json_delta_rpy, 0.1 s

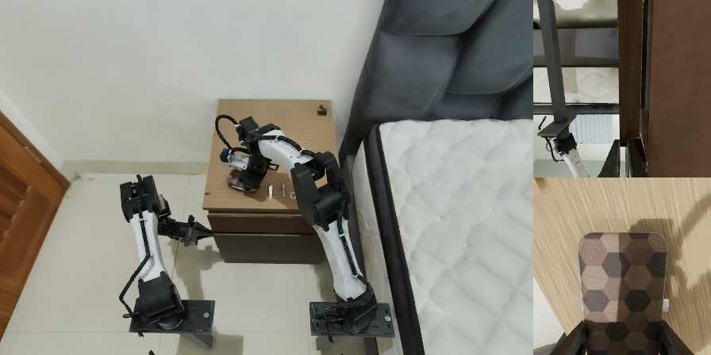R 399 43 517, 6 22 -97, 94 -34 -2, 59. L 319 199 285, -1 -96 -26, 100 -1 0, 7. Camera -157 -20 1374, 56 1 -83, 2 -100 0

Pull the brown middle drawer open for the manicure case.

{"right": {"position": {"x": -6.5, "y": -1.7, "z": 3.2}, "rotation": {"roll": 0.0, "pitch": -0.1, "yaw": 0.4}, "grip": 0.56}, "left": {"position": {"x": -14.4, "y": -0.6, "z": 0.2}, "rotation": {"roll": 0.0, "pitch": -0.1, "yaw": -0.2}, "grip": 0.00}}
